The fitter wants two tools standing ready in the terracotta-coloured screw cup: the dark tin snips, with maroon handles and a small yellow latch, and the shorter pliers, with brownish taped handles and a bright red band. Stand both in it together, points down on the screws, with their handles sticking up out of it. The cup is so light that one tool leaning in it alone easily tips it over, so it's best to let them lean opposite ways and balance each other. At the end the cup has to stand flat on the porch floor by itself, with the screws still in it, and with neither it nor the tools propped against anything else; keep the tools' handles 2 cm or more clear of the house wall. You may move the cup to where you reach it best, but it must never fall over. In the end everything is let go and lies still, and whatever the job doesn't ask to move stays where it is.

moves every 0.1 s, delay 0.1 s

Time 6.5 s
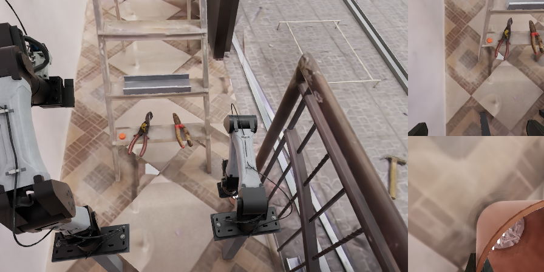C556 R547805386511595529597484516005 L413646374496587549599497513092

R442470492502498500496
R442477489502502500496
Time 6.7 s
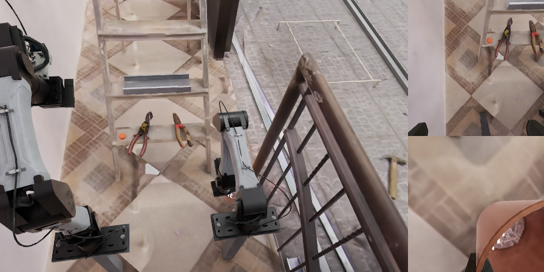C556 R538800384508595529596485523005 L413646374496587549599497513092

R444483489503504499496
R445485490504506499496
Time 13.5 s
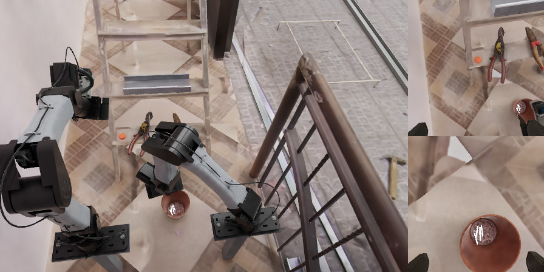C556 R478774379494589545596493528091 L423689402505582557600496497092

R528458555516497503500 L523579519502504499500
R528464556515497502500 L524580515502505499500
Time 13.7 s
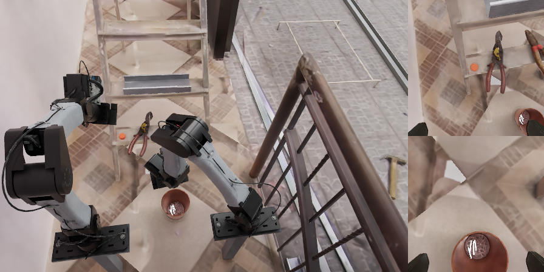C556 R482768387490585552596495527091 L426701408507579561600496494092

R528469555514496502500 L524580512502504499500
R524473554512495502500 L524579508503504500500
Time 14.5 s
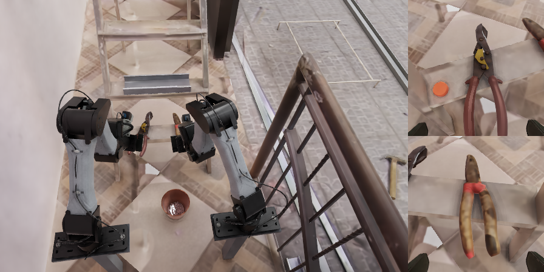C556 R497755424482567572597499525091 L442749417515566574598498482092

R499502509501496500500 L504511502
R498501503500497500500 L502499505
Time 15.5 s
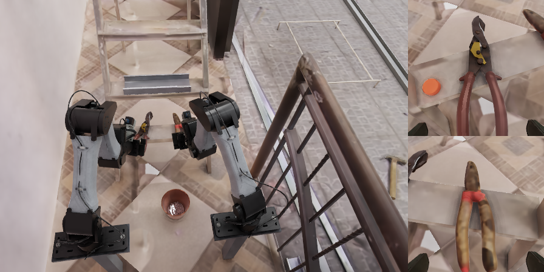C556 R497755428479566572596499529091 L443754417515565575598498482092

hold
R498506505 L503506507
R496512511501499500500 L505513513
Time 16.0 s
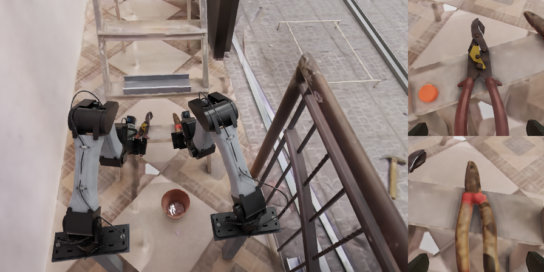C556 R496758430479566572596499529091 L444756421515564575598498482092

R494527515 L506533515
R494529512 L503535511
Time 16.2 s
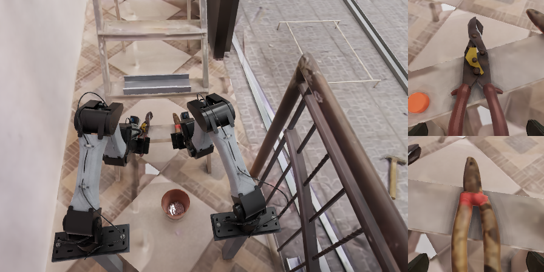C556 R495763433479566572596499529091 L446761424515564575598499482092

R497525507 L500531504
R498519503 L500523501
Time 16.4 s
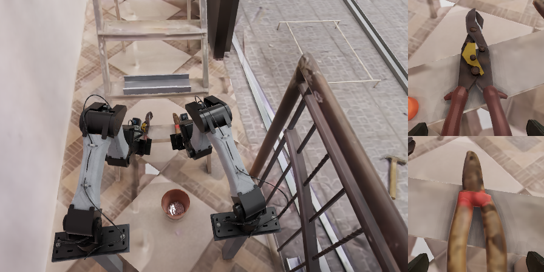C556 R494769434479566572596499529091 L447767426514565575598499482092

R499508502 L500511501
R499501503 L500503501
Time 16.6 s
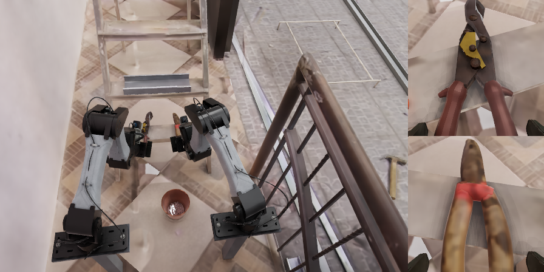C556 R494772434479567571596499530091 L447771426514565575598499483092

R499497503
R498497502
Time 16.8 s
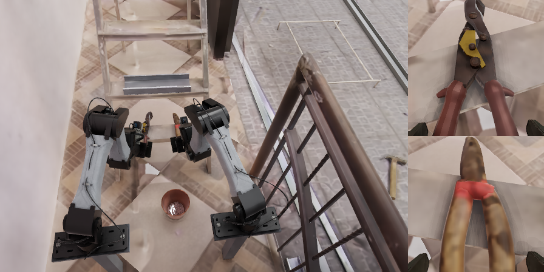C556 R494773434479567571596499530091 L447772426514565575598499483092

R499497502
R499497502
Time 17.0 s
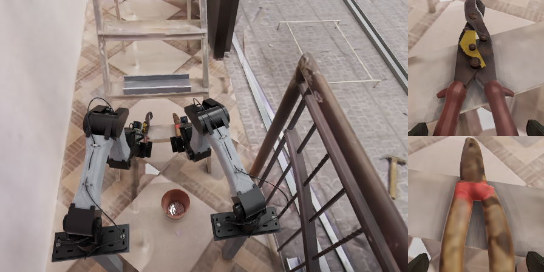C556 R494773435479567572596499530091 L447772426514565575598499483092

R499498501
hold
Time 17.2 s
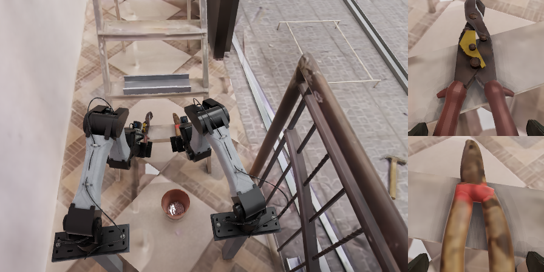C556 R494772435479566572596499530091 L447772426514565575599499483092

hold
hold
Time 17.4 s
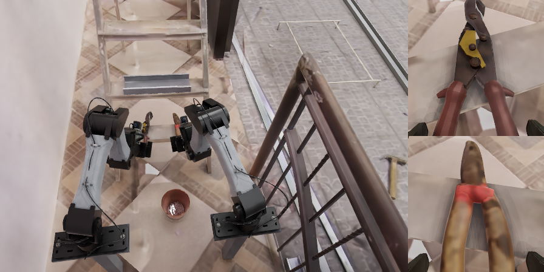C556 R494772435478566572596499530091 L447772426514565575599499483092

R500499500500499500460 L500500500501500500460
R500500500500499500460 L500500500501500500460
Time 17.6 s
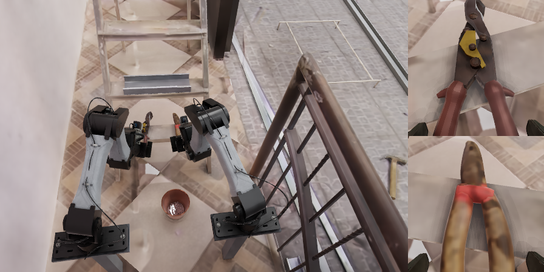C556 R494772435478566572595499530081 L447771426514565575599499483082

R500500500500500500460 L500501499500500500460
R500500500500500499460 L500503498499500500460
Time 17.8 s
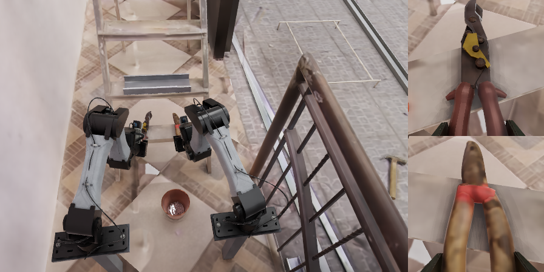C556 R494772435478566572595499530062 L447771427514564576599499483052

R500500500500500499460 L500503498499500500460
R500500500500500500460 L500503498499500500460
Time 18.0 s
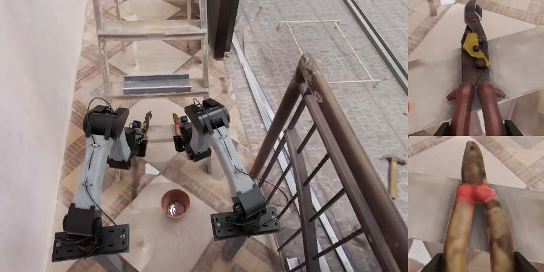C556 R494772435478566572595499530062 L447771427514564576599499483051

L500503498499500500460
R491470515507500503490 L502474516506500499490
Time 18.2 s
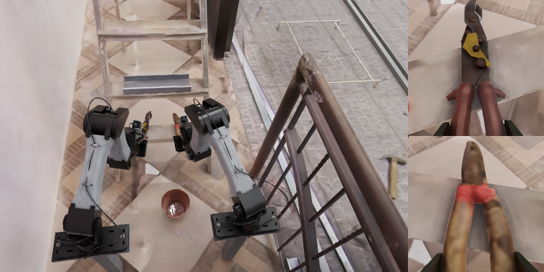C556 R494772435478566572595499530062 L447771427514564576599499483051

R483440531513500507490 L503445533514500498490
R484433526513500507490 L504437528513500498490
R485427520512500507490 L505430523512500498490
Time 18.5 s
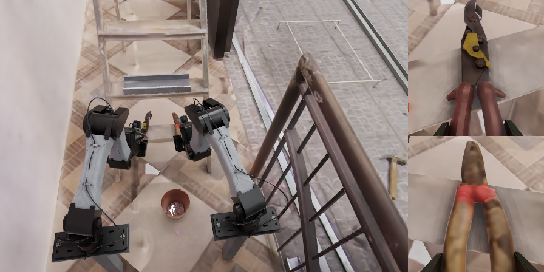C556 R493770436477565573595499530062 L447770427514564576599499483051

R491430499506502513490 L509421507510499490490
R496438479500503519490 L514419491507499483490
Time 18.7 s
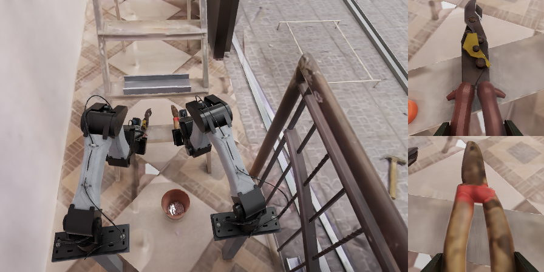C556 R492761438476561575595501530062 L447764427514563577599498484051

R498446469494505527490 L516424480502498475490
R496449471492506532490 L519429479499498471490
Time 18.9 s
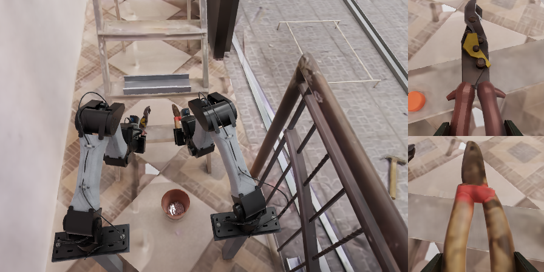C556 R493756432473562573595507529062 L448756422517563576599491486051

R497457473488507534490 L518441478495497468490
R500465472485508534490 L517450476492497468490
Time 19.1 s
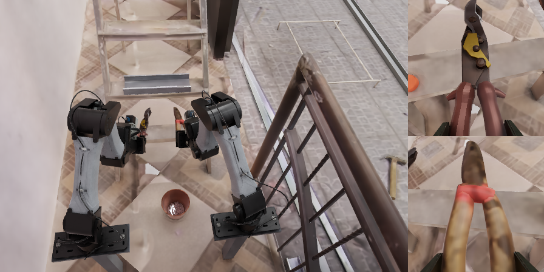C556 R494752425467564570594521525062 L450750415523565572597477489051

R501474470481508533490 L515460474489496468490
R501479468479508532490 L513466473487495468490
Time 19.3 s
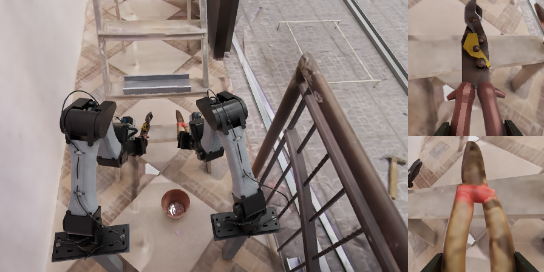C556 R496750419462565565591537517062 L452747408531568566593463495051

R499482468478508531490 L513470474485495469490
R498485468477508529490 L514471475484495469490
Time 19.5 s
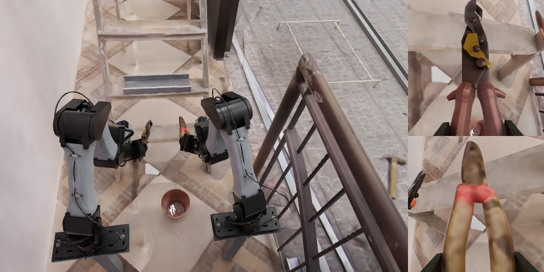C556 R498750413456568559586550507062 L453747401538572559587451505051

R498488468476508528490 L514473477483494471490
R498490468475508527490 L514475479482494471490
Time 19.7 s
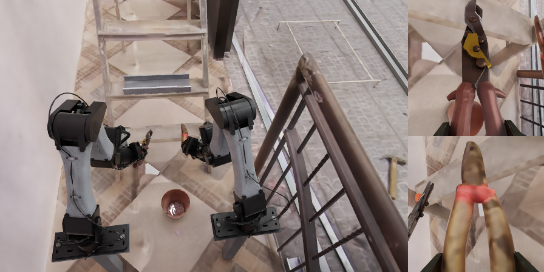C556 R499750407451570552580560495062 L454747395544575550579441517051

R498492469474508525490 L514478481481494472490
R497494469473507524490 L514480482481494473490
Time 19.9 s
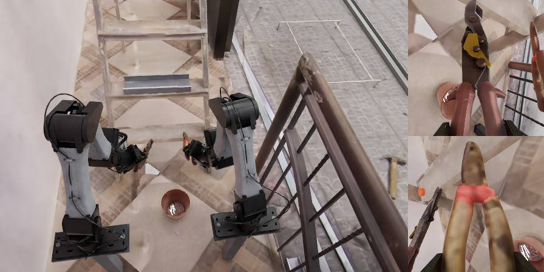C556 R501752401446572544572566481062 L455747389551576540571437531051

R495493472474507523490 L514478490482493474490
R495493474475507523490 L513477498483493474490
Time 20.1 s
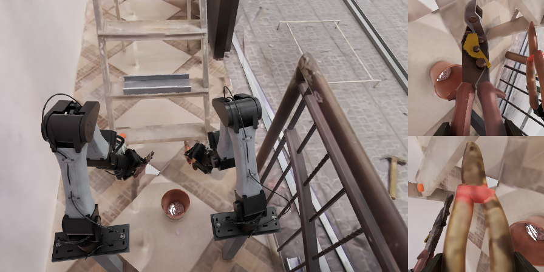C556 R502753396441572537564569467062 L456748382557577530562436545051

R495496475475507522490 L511479503483492475490
R496500473473507521490 L511483503482492475490
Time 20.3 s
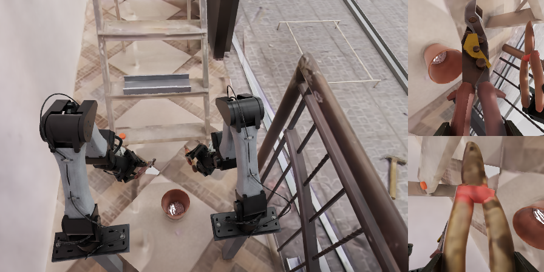C556 R502752393436570532556571456062 L457748380562575523553438557051

R497504470471507520490 L511488499480492476490
R496503472471507520490 L510490498479491476490
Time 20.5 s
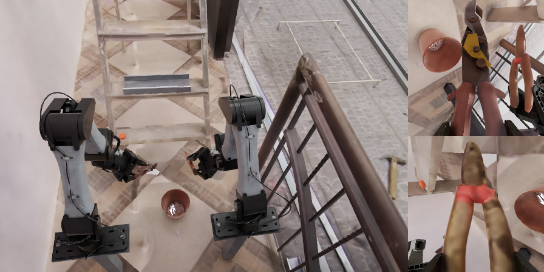C556 R503754389432569526547568444062 L458748379567572517545442568051

R496502476471507520490 L509491499479490476490
R495501479472507520490 L509491501479490476490
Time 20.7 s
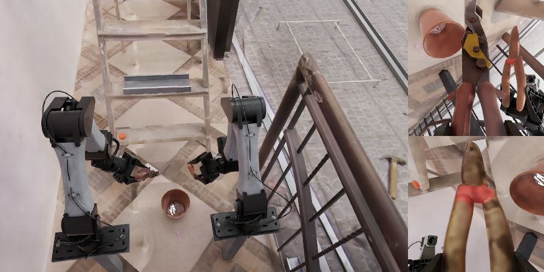C556 R504757385428567519539561431062 L458750376572569510537450578051

R495499482473508520490 L509492501478489477490
R495498481472508520490 L509492501478488477490
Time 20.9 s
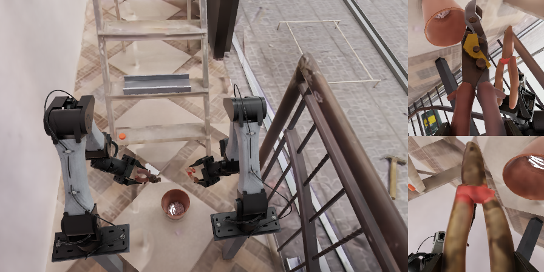C556 R504759382424564513532553421062 L459752374577564503530460587051

R495497480471509520490 L508492501477487478490
R495496480471509520490 L508492501476486479490
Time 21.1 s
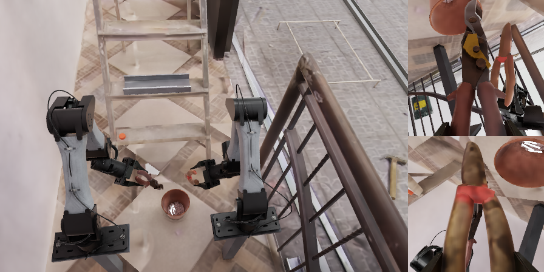C556 R505761379421561508524543413062 L460754373581559498523472593051

R495495480470510520490 L507493502475485480490
R496494480470510521490 L506493503474484481490
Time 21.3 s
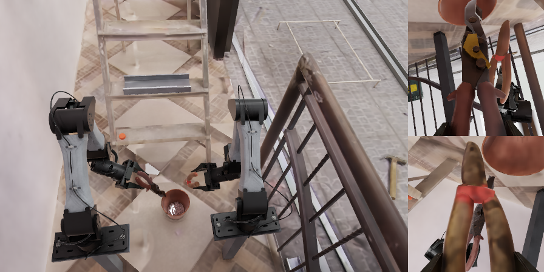C556 R505762377418556505516531406062 L460756371584553494517485597051

R496492484475509519490 L505492504478486484490
R495491486479507517490 L504491506483487486490
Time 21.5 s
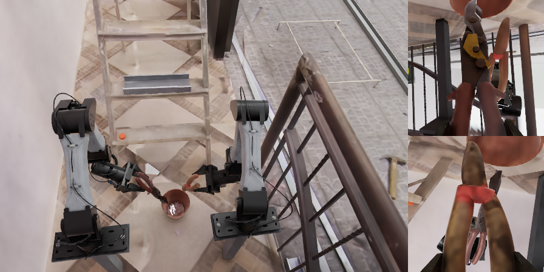C556 R506764375414552502509518402062 L461758369587548490511500599051

R494488492487505514490 L503488509490490489490
R494486495492503511490 L502486510495491490490
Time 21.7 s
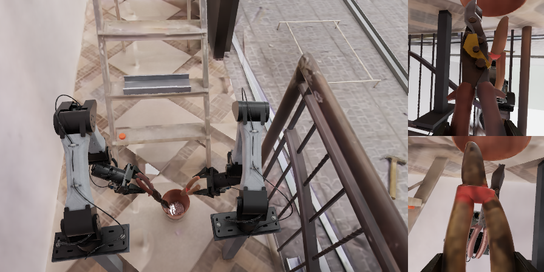C556 R506765373412548501505510401062 L461759368589544489508509599051

R495486496495502510490 L502484510499492492490
R495487497496501509490 L502485510500493492490
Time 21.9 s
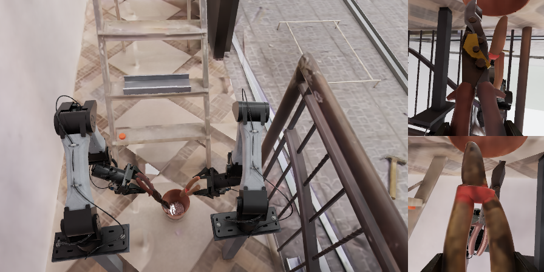C556 R506765373411546501503507400062 L461759368589543489507511599051

R495487497497501508490 L502485509499493492490
R495488496497501508490 L502485509500494492490
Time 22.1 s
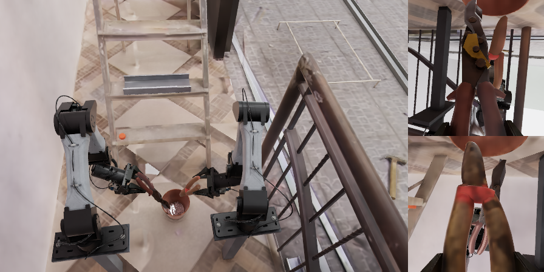C556 R505764373411546501503507400062 L461759369590543490506511599051

R496489496497501507490 L502486508500494493490
R497491496497500506490 L502489507501496495490
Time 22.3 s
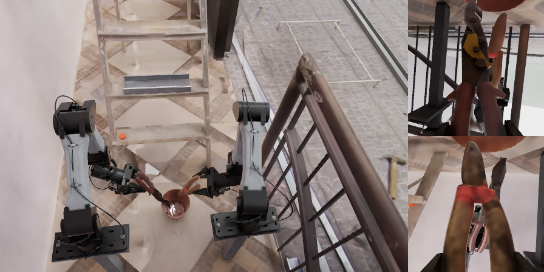C556 R505763373410543501502506400062 L461758369591540491504512599051

R498494496498500504490 L502492505501497496490
R499497497 L501494504
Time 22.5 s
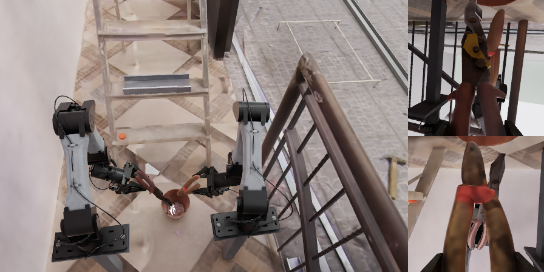C556 R504762373409540500502505400062 L462757370592538493502512599051

R499499499 L500496503
R500500498 L499497502
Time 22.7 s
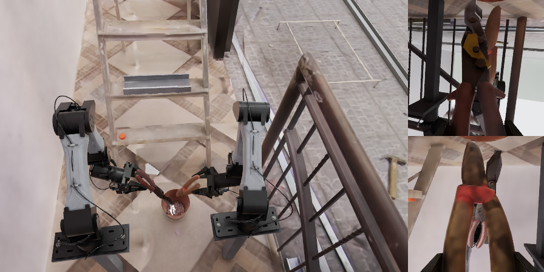C556 R504761372408539500502504400062 L462756370593537494501512599051

L499498502
L499499501
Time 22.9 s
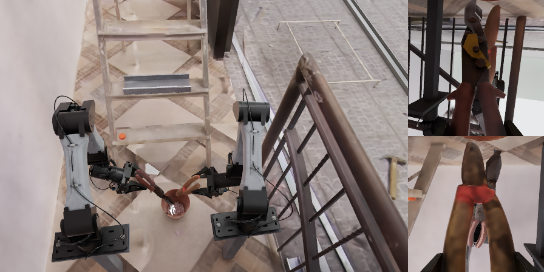C556 R504761372408539500502505400062 L462756370593536495501512599051

L500499501
hold
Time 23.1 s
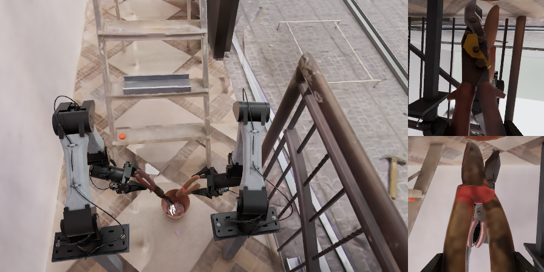C556 R504761372408539500502504400062 L462756370593536495501512599051

hold
hold
hold
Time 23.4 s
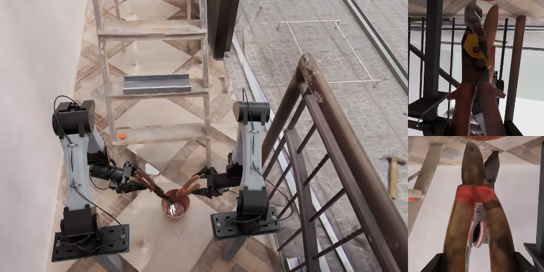C556 R504761372408539500502504400062 L462756371593536495501511599051

hold
hold
